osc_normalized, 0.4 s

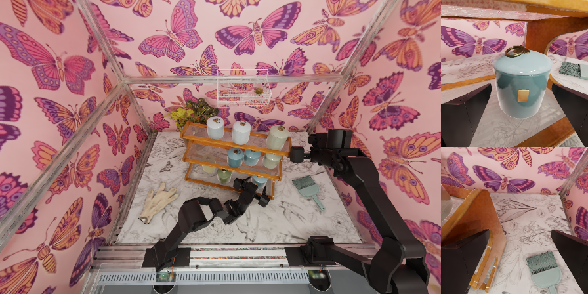R 353 -296 279, 76 3 -65, 4 -100 -1, 86. L 306 -118 68, 78 -61 -17, -61 -79 0, 86. Camera -48 69 800, 63 0 -77, -1 -100 -1

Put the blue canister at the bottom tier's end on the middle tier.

[0.000, 0.000, 0.000, 0.000, 0.000, 0.000, -1.00, 0.048, -0.038, -0.004, 0.001, -0.003, 0.016, -1.00]
